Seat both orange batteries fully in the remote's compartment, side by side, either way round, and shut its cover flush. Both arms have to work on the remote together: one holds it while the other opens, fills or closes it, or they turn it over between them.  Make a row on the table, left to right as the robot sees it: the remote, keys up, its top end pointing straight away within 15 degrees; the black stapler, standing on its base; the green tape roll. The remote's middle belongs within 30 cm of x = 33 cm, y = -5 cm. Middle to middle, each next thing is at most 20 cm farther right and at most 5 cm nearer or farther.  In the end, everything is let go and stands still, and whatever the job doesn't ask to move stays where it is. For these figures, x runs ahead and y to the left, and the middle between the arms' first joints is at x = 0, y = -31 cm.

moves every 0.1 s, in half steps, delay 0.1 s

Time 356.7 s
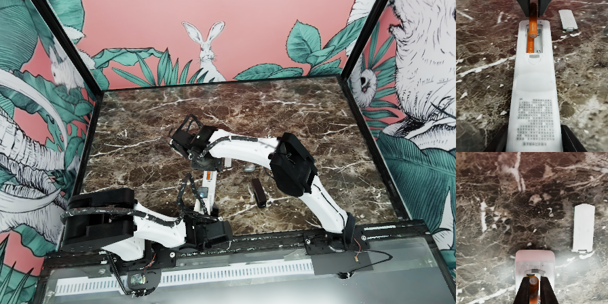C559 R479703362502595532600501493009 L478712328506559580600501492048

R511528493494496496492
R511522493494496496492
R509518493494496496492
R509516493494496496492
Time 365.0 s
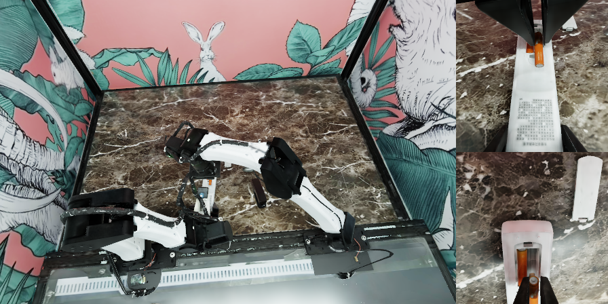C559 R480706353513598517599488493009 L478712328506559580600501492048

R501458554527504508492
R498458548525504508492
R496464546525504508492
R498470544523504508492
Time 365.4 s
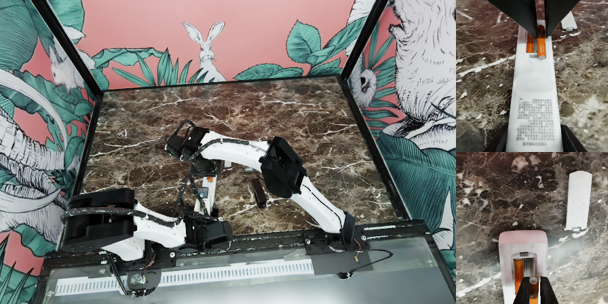C559 R481706356514597519599488492009 L478712328506559580600501492048

R498474544523504508492
R498478542523502508492
R498478542521502508492
R498478542521504508492
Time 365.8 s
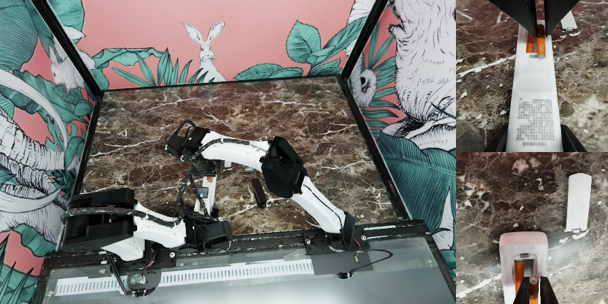C559 R481706356513597520599489492009 L478712328506559580600501492048

R498478542522504506492
R499478540522504506492
R501478540520504506492
R499478540520504506492
R501478540520504506492
R499478540520504506492
R499476534518502505492
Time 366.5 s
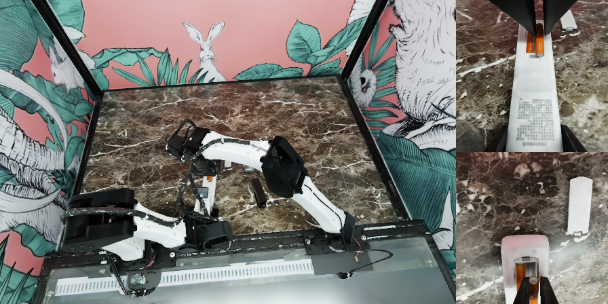C559 R481706357512597522599489491009 L478712328506559580600501492048

R499478532518502505492
R500478526516502503492
R497480518510500505492
R496480504
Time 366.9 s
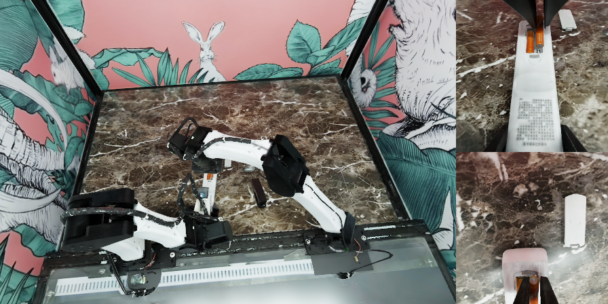C559 R481706361512595528599491489009 L478712328506559580600501492048

R494482496
R493484491
R495488492
R495494492
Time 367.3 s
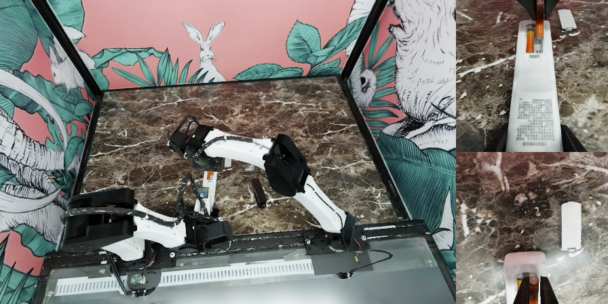C559 R481704362511595530599492488009 L478712328506559580600501491048

R497500494
R497502494
R496502496
R498502496
R498502496
R498502496
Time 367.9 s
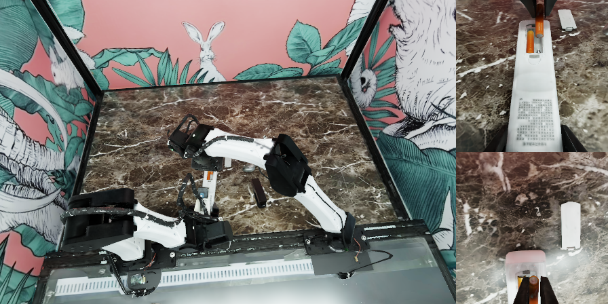C559 R481703362511595530599492489009 L478712328506559580600501491048

hold
hold
hold
hold
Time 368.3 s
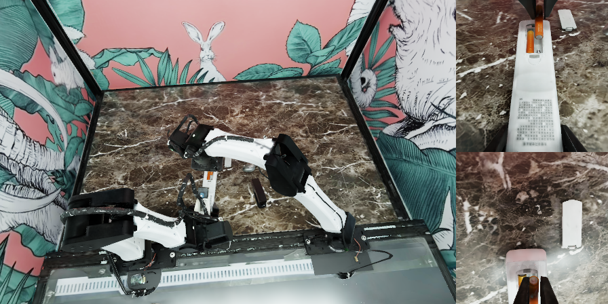C559 R481703362510595529599492489009 L478712328506559580600501492048

R498502500
R498504498
R498510498
R496516496500498498492
R496522496500496498492
R499526494500494498492
R499526494500494498492
R496520496
R496512498
R498510498
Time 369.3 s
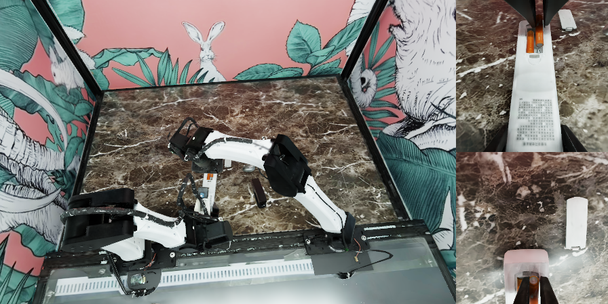C559 R481706361510595529599492492009 L478712328506559580600501492048

R498510498
R500508498
R500508498
R500506498
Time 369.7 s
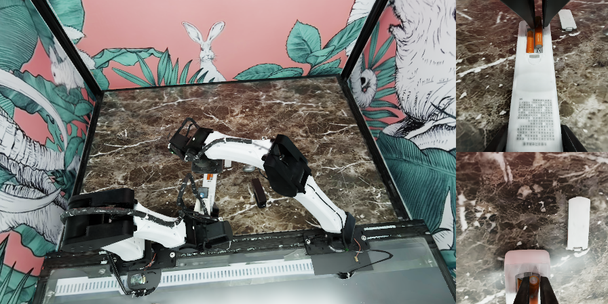C559 R481706361510595529599492492009 L478712328506559580600501492048

hold
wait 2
R500504500500500500506
R500506500
R500506500
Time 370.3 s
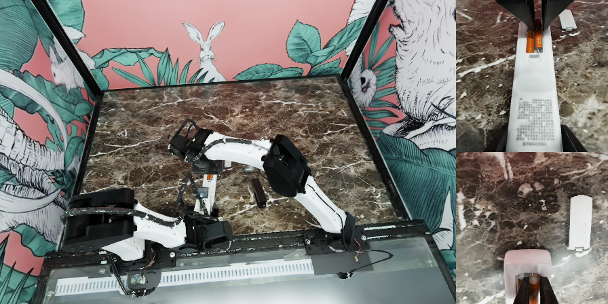C559 R481707361510595529599492492009 L478712328506559580600501492048

R500506500
R498506500
R498506500498500500500
R499506494
R497506488
R498506482
R498506476496498500500
R498506472
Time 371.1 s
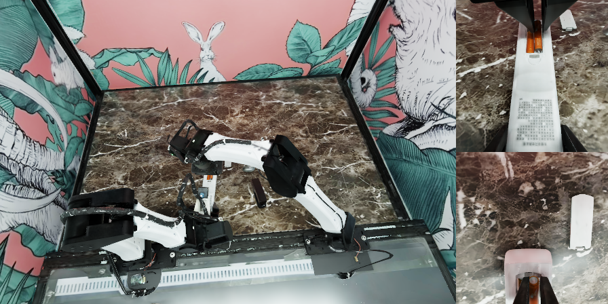C559 R481707360510595530599492493009 L478712328506559580600501492048

R497504470
R497504466494500499500
R497504464494500499500
R497504464492500501500
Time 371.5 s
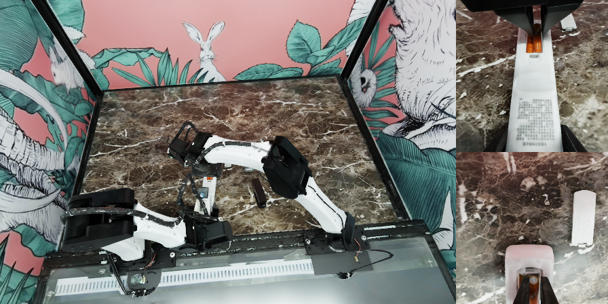C559 R480707359510595531599492494009 L478712328506559580600501492048

R495506459490500501500
R496508455488500501500
R496510453486500501500
R496512451486498501500
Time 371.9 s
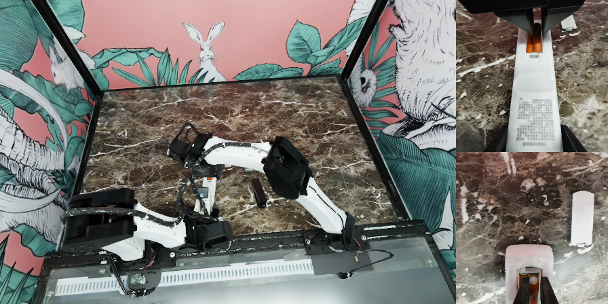C559 R480707359510594533599492493009 L478712328506559580600501492048

R496514451484498499500
R496514451484498499500
R496514451484498499500
R496514451484498499500
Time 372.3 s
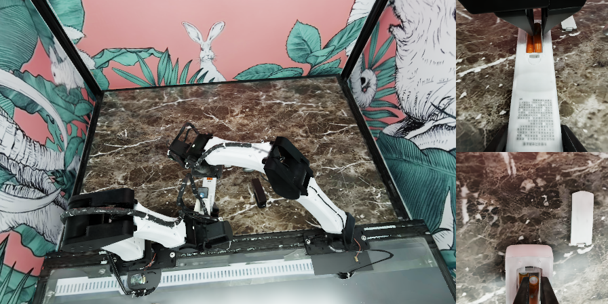C559 R480707359509594534599493493009 L478712328506559580600501492048

R496514451484498499500
R496514451484498499500
R496514451482498498500
R496514451482498498500
R496514451482498498500
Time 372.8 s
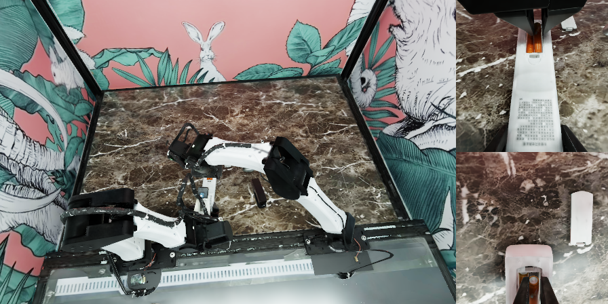C559 R480707359509594534599493493009 L478712328506559580600500492048

R496514451482498498500
R496516451482496498500
R496518451482496498500
R496522451482496498500
R498526452482496498500
R498528452482496498500
R498528452482496498500
R498528456482496498500
R499528460482496497500
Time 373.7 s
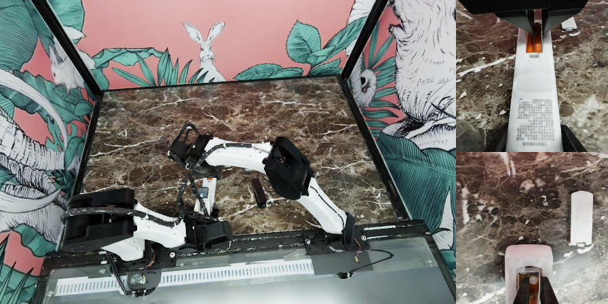C559 R480707359509593535600493492009 L478712328506559580600500492048

R499528464482496497500
R501528468482496497500
R501528468482496497500
R501528470482496497500
R499528470482496497500
R499528470482496497500
R499528468482496497500
R499528468482496497500
R499528470482496497500
R501528470482496497500
R499528468482496497500
R501528470482496497500
R501528470480496498500
R499528470478496498500
R499530468474496498500
R501530468472498498500
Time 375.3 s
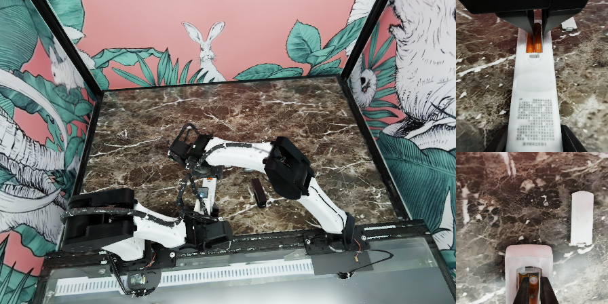C559 R480707359508594534600494493009 L478712328506559580600500492048

R499530468470498497500
R501532468468496497500
R501532468470496497500
R501532468470496497500
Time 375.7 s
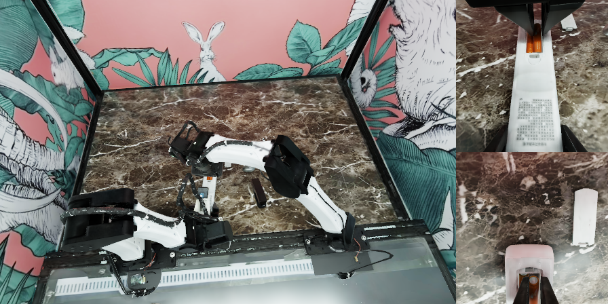C559 R480707359507596529600495493009 L478712328506559580600500492048

R501532468474498496500
R501532468476498494500
R501532468478498494500
R501532468478496494500
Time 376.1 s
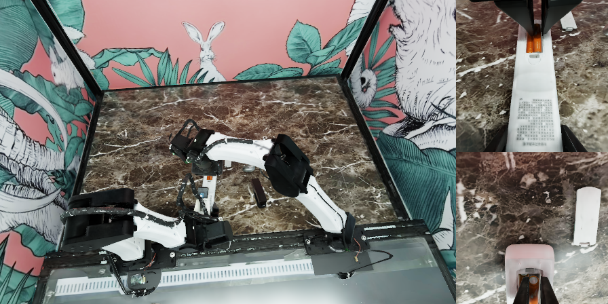C559 R480707359507596526600495493009 L478712328506559580600500492048

R501532468480496496500
R501532468480498496500
R501532468480498496500
R501532468480498496500
R501532468480498496500
R501532470480498496500
R501532468480498496515
R501532468480498496515
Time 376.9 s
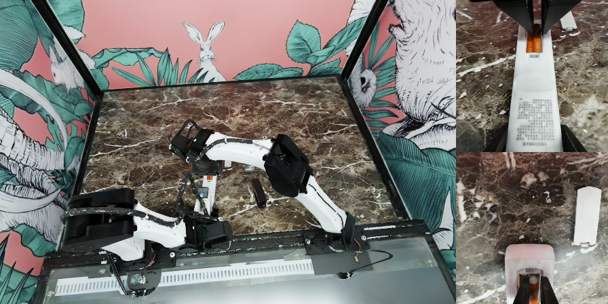C559 R480707359507597525600495494011 L478712328506559580600500492048

R504532472482498495510
R506534480487500493500
R505534484488500495500
R505534486488500495500
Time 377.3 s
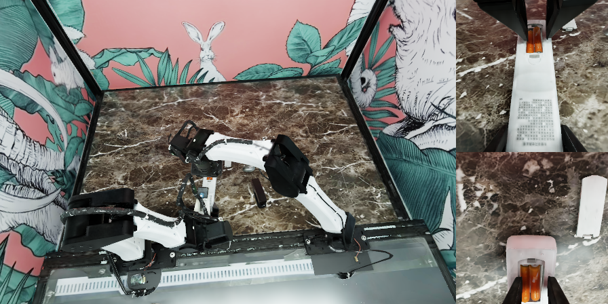C559 R480707356506597522600495495023 L478712328506559580600500492048

R505534488488500495500
R505532490490500495500
R505532490490500495500
R504524498494500496500
R503514506500502496500
R503500510504502498500
R503486516508502499500
R501478516496504502500
R499470516483504507500
R496468522477506510500
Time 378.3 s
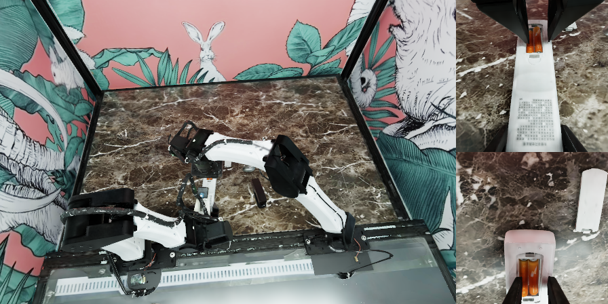C559 R479706355506598519600495496023 L478712328506559580600500492048

R502482526473506508500
R512504525478506500500
R512516519486504497500
R511518515494502496500
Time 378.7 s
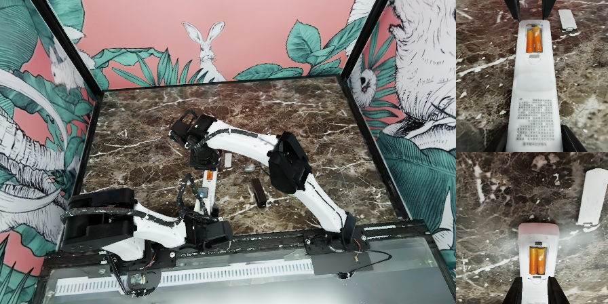C559 R478700356500600506600500493023 L478712328506559580600500492048

R505512516
R502512522
R502512524
R502510522
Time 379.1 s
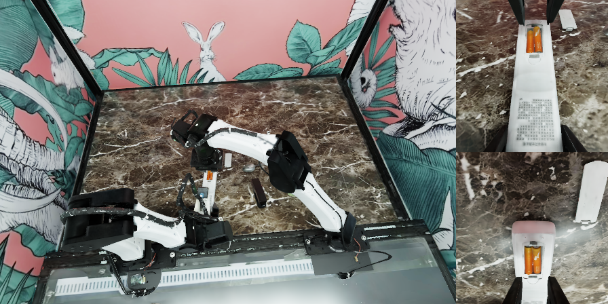C559 R479701355501600503600499493023 L478712328506559580600500492048

R500506518
R501500516
R501498514
R501498508
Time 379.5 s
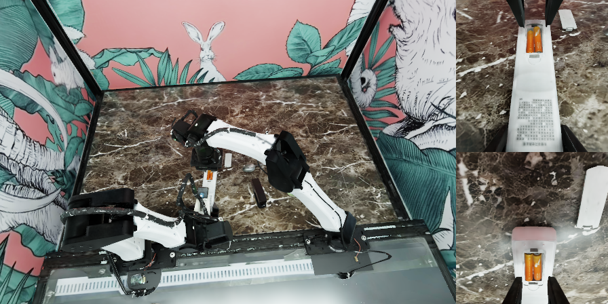C559 R479703357502600504600499493023 L478712328506559580600500492048

R499500506
hold
hold
hold
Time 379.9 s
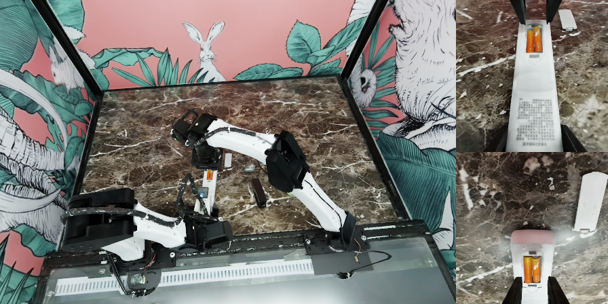C559 R479702358502600505600498493023 L478712328506559580600500492048

hold
R500502500498500500476
R500502500498500500476
R502510504500500500493
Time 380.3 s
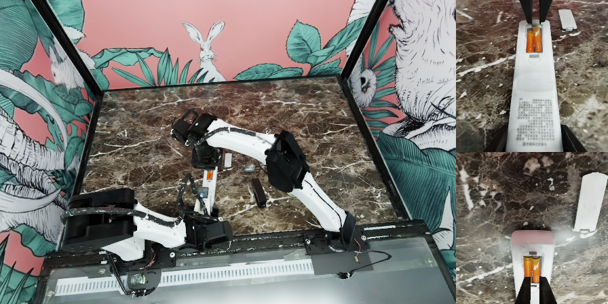C559 R479702358502600505600498493004 L478712328506559580600500492048

R503518506
R506526504
R510536503
R510534497
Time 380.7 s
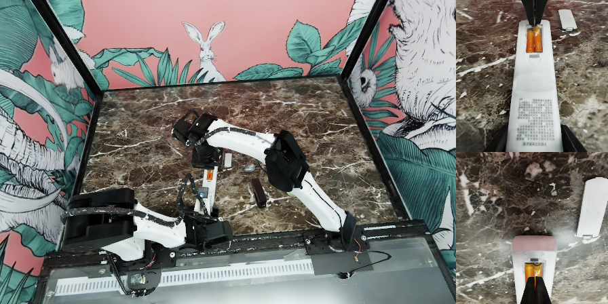C559 R479704359502600505600499493000 L478712328506559580600500492048

R506530495
R505520492
R505514488
R507518485
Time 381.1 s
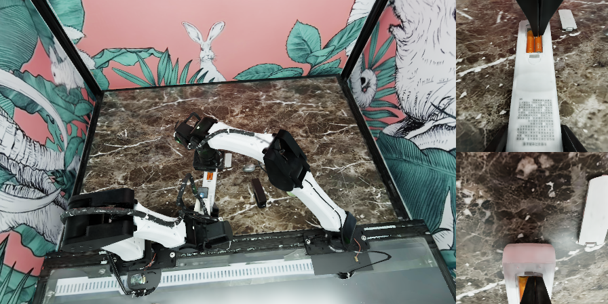C559 R480708359502600505600498493000 L478712328506559580600500492048

R508520481
R512522481
R512524477
R510518479496500496500
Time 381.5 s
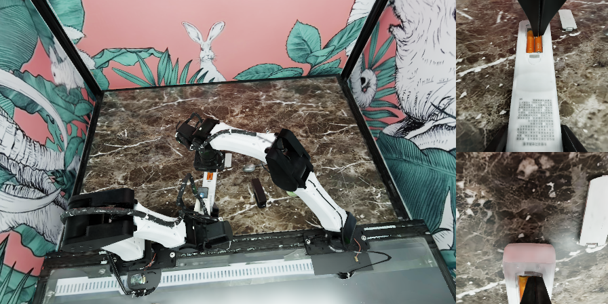C559 R480708359500600507600501493000 L478712328506559580600500492048

R508512481495500494500
R502498480495500494500
R496484482495500494500
R490482473494502496500
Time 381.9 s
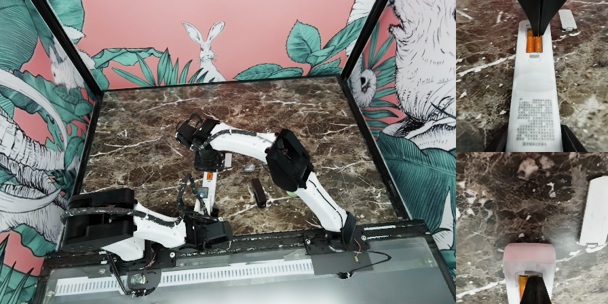C559 R480708359500600507600501493000 L478712328506559580600500492048

R493482465
R499492460496502496500
R501496460496502496500
R503504470
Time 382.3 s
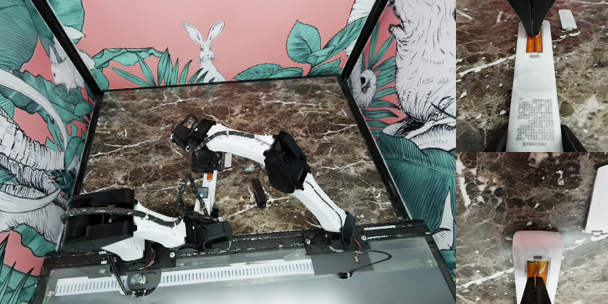C559 R478706356501600506600500494000 L478712328506559580600500492048

R508510477
R511514483
R509512485
R505508488
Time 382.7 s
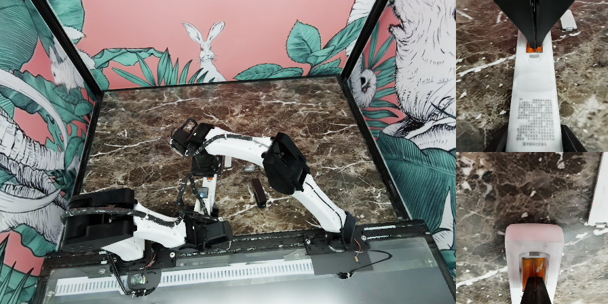C559 R479708353503600505600497494000 L478712328506559580600500492048

R507512487
R509516485
R509516485
R511518485
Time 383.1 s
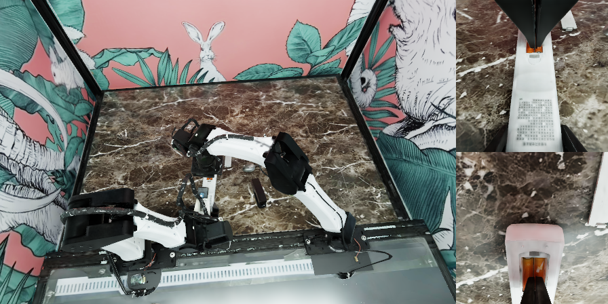C559 R479708353501600506600499494000 L478712328506559580600500492048

R513520483
R513520483
R513520483496504496500
R513520483496504496500
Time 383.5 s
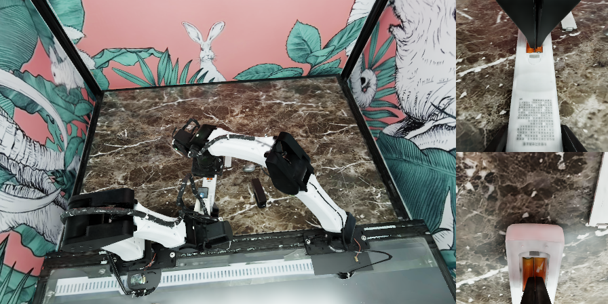C559 R479708353500600507600500494000 L478712328506559580600500492048

R513520483497504494500
R513520483495502494500
R513520483495502494500
R513520483495502494500
R513520483495502494500
R509510485495502494500
R507500487495502494500
R508476499497502494500
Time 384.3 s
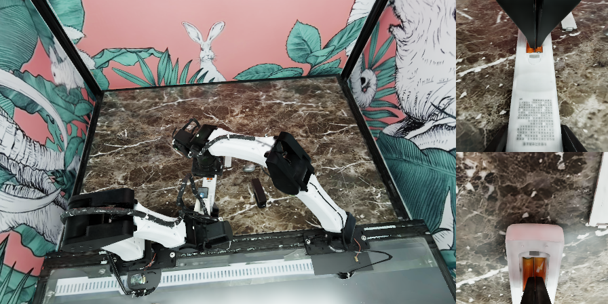C559 R479708353500600507600501493000 L478712328506559580600500492048

R509452509
R528448528504502496500
R550458544510502497500
R557476539511500493500
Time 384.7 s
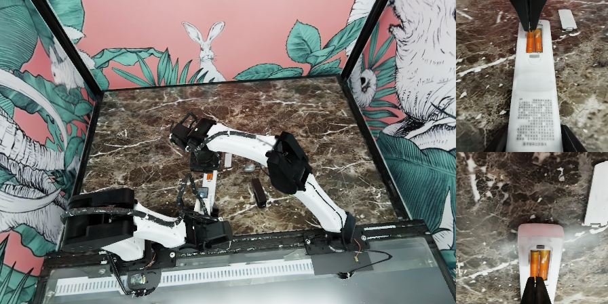C559 R478703356500600508600501493000 L478712328506559580600500492048

R555474539516498497500
R539466537520496504500
R533468535522496506500
R523468534521496508500
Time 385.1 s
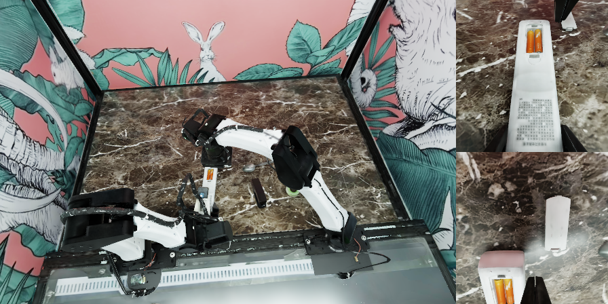C559 R488705362506599511600495492000 L478712328506559580600500492048

R519472534519498508500
R516474527516498505500
R512474523515498507500
R511474517514498505500
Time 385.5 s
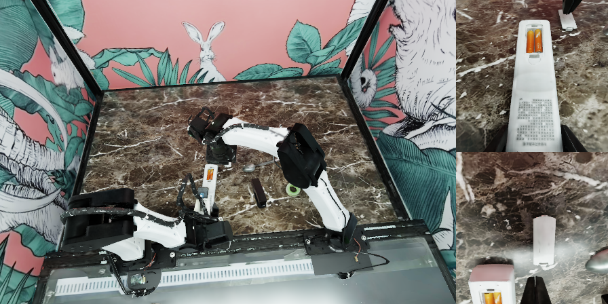C559 R492705366505598518600496493000 L478712328506559580600500492048

R513472515514498505500
R510470519513498507500
R515470517511500507500
R511470515511500507500
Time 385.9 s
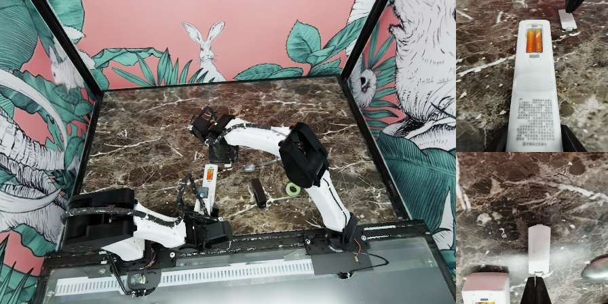C559 R494706368505598521600496494000 L478712328506559580600500492048

R505470508509500507500
R502470504507500507500
R500470502506500504500
R502472500506500504500
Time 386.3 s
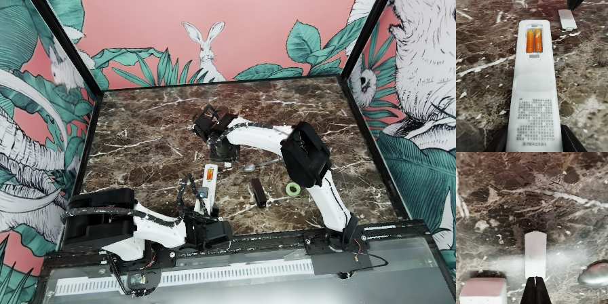C559 R494706370505597522600497493000 L478712328506559580600500492048

R502470500506500504500
R502474500506500504500
R500482500
R500496498
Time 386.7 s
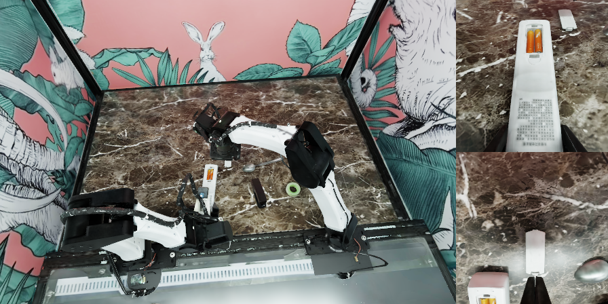C559 R494702370503597525600499493000 L478712328506559580600500492048

R500506498
R500508498
R500506500
R500506500
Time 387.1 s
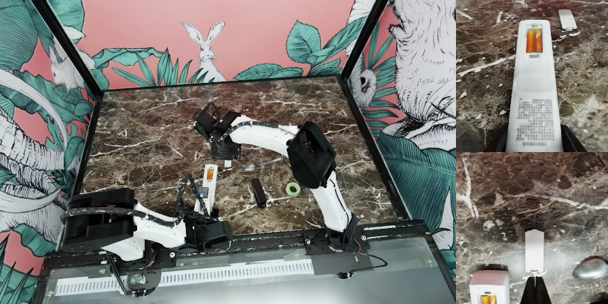C559 R495701370503597525600499493000 L478712328506559580600500492048

R500506500
R500504500
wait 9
R500514500500500500539
R500526500500500500539
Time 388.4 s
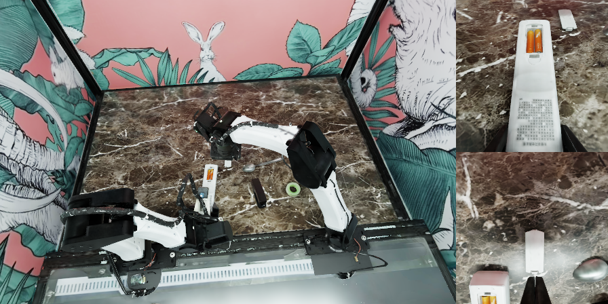C559 R495701370502597525600499493007 L478712328506559580600500492048

R500538498498500500523
R500542500
R498542500
R498542500
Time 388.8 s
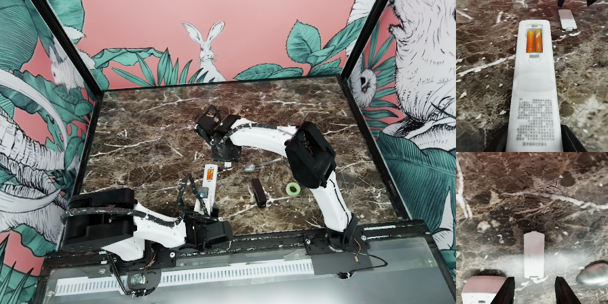C559 R495705370502597526600499493038 L478712328506559580600500492048

R498534500
R496528500
R498528500
R500530498
